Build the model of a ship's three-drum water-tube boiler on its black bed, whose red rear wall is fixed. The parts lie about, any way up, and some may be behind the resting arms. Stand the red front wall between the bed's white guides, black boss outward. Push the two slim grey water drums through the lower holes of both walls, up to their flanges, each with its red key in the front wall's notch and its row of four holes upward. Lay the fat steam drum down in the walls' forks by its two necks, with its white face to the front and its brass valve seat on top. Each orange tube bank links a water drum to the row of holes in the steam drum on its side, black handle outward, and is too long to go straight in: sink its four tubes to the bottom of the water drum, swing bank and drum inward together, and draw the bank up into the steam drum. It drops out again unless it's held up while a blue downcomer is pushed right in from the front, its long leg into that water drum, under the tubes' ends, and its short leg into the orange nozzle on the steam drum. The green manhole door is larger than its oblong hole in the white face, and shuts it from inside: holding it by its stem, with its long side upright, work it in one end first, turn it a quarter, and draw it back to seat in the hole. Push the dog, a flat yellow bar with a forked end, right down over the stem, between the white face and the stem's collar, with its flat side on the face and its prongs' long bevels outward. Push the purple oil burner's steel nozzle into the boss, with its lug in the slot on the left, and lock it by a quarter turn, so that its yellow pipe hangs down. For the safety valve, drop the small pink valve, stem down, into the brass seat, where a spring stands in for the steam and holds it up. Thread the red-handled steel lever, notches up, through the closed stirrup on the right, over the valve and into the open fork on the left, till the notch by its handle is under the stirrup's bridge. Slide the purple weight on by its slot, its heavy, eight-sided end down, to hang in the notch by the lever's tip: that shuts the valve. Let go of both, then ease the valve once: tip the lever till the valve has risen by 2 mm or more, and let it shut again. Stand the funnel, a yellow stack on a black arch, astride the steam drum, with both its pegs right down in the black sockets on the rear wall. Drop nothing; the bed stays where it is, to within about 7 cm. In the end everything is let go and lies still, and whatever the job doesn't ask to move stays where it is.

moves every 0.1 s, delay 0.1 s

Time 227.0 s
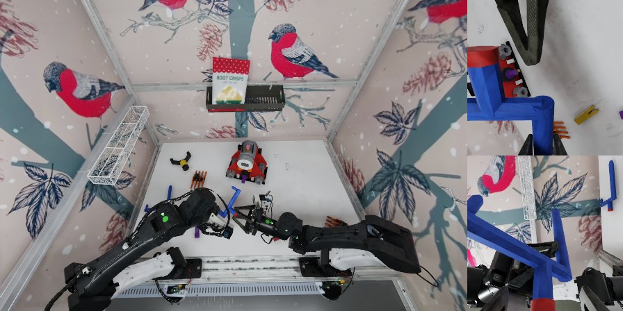C551 R495668318407493537489599492060 L479673323539579547448561440015

R500501501501500499460
R500501501501500499460
R500501501501500499465
R500501500500499499486
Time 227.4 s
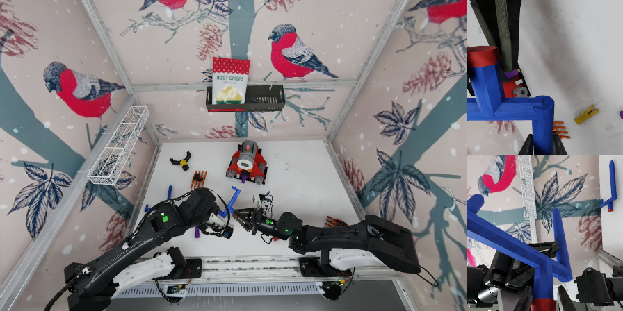C551 R495668318407493537489599492021 L479673323539579547448561440015

R500501500500499499490
R500501499500499499490
R499501499500499499490
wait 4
L500500500500500500526
L500500500500500500526
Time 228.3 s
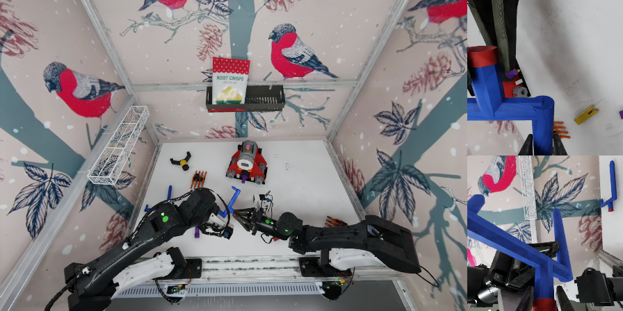C551 R495667318407493537490599492018 L479673323539579547448561440018

L500500500500500500520
hold
hold
R501499501
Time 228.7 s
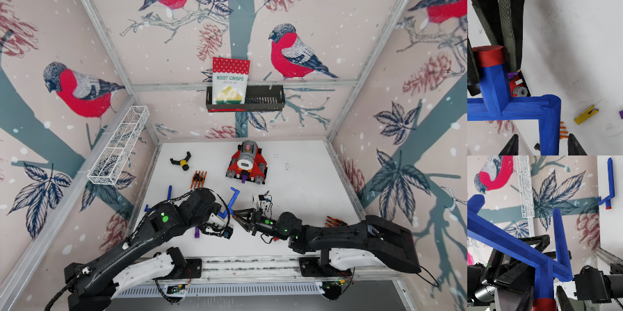C551 R495668317407494535491599492018 L479673323539579547448561440040

R501499502 L496492496
R501498501 L492485491
R501498502 L488476485
R501499502 L483473482
R501498501 L482480484498498502500
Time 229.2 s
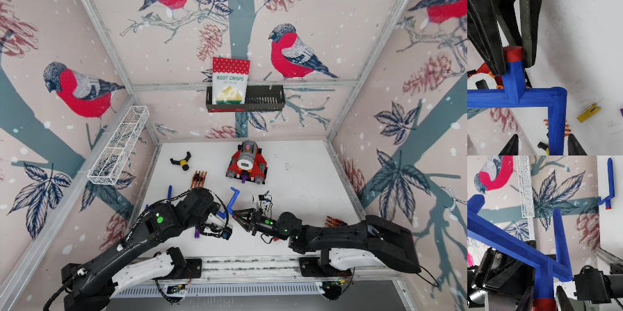C551 R495668317407494535491599492018 L479669322541578548448563442040

R501498501 L483489487496496503500
R503499501499505499490 L485495491492487502500
R505499501497509498490 L487495495489480499500
R505505504495518494490 L488494502485468496500
